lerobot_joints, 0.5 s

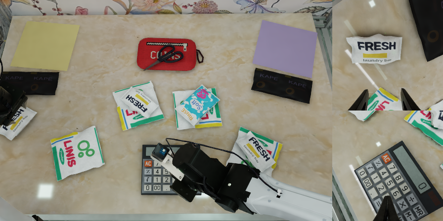R joints 58 81 41 -15 0 0, 180 -13 81, 31 49 -82, 85 -53 0, 0. L joints 19 106 81 -60 0 -44, 344 422 100, 10 3 -99, 89 -46 8, 44. Camera -8 1 864, 42 1 -91, 0 -100 -1
{"right_j1.pos": 58.4, "right_j2.pos": 80.6, "right_j3.pos": 41.0, "right_j4.pos": -15.2, "right_j5.pos": 0.2, "right_j6.pos": -0.2, "right_grip.pos": 0, "left_j1.pos": 18.6, "left_j2.pos": 105.5, "left_j3.pos": 81.5, "left_j4.pos": -60.3, "left_j5.pos": 0.4, "left_j6.pos": -44.3, "left_grip.pos": 48}

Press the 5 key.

{"right_j1.pos": 57.4, "right_j2.pos": 91.8, "right_j3.pos": 49.6, "right_j4.pos": -15.5, "right_j5.pos": 0.0, "right_j6.pos": -0.3, "right_grip.pos": 0, "left_j1.pos": 17.7, "left_j2.pos": 104.6, "left_j3.pos": 80.3, "left_j4.pos": -60.4, "left_j5.pos": 0.3, "left_j6.pos": -39.8, "left_grip.pos": 66}
